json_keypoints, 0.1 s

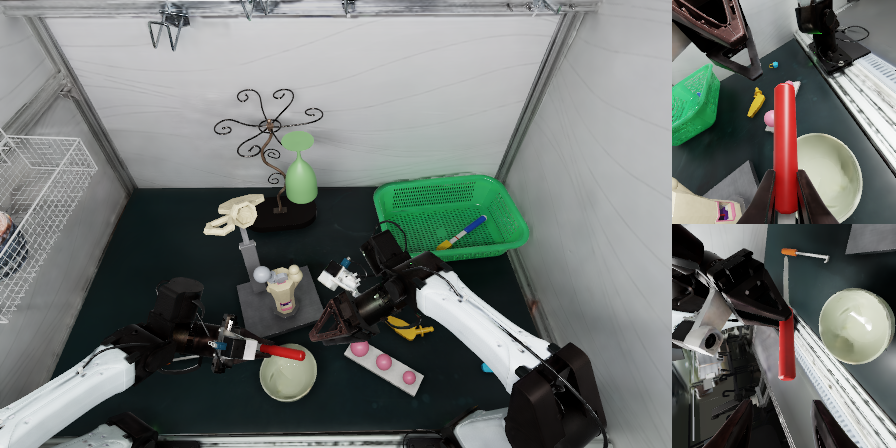R 160 -43 216, -29 83 -48, 23 -43 -87, 45. L 159 68 163, 1 -92 -40, -90 17 -40, 18. Camera -140 -65 878, 65 0 -76, -1 -100 0
{"right": {"points": [194.5, -141.6, 274.1, 151.9, -28.6, 244.5, 167.2, -56.5, 187.7]}, "left": {"points": [158.5, 177.4, 210.9, 142.3, 70.8, 155.0, 176.5, 64.3, 170.4]}}

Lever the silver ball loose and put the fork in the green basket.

{"right": {"points": [196.4, -129.8, 274.8, 145.0, -22.6, 238.8, 161.4, -52.5, 184.1]}, "left": {"points": [154.8, 163.5, 216.0, 145.7, 55.4, 163.8, 163.5, 51.6, 172.2]}}
